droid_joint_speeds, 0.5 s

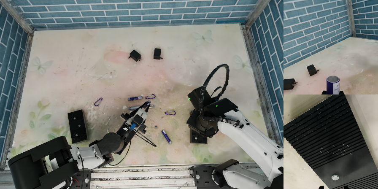R joints 22 77 45 -57 0 58, 185 -227 55, -1 1 -100, -58 -82 0, 19. L joints -62 102 23 82 -24 14, 252 -25 165, 79 -61 5, -59 -78 -21, 12. Camera 52 -13 828, 35 0 -94, -3 -100 -2

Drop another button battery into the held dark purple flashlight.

[0.00, 0.03, -0.08, 0.10, 0.00, 0.00, 0.78, 0.00, 0.00, 0.00, 0.00, 0.00, 0.00, 1.00]
